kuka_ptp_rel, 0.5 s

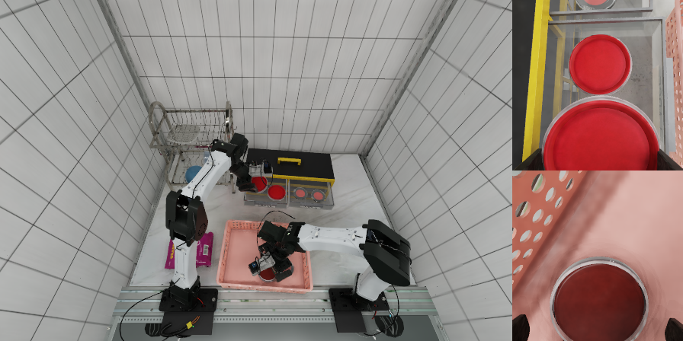R joints 64 97 58 -39 -17 -54, 102 14 46, -19 30 -93, 87 49 -2, 92. L joints -21 116 114 -71 29 70, 386 63 197, 5 -54 -84, -99 6 -10, 81. Camera -124 68 886, 64 0 -77, 0 -100 0

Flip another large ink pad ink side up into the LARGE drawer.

R: PTP_REL {A1 0.02, A2 2.94, A3 -2.73, A4 5.70, A5 0.00, A6 0.02}
R: GRIP(91.6)
L: PTP_REL {A1 1.42, A2 2.33, A3 -2.03, A4 -1.44, A5 0.69, A6 3.44}
L: GRIP(70.5)
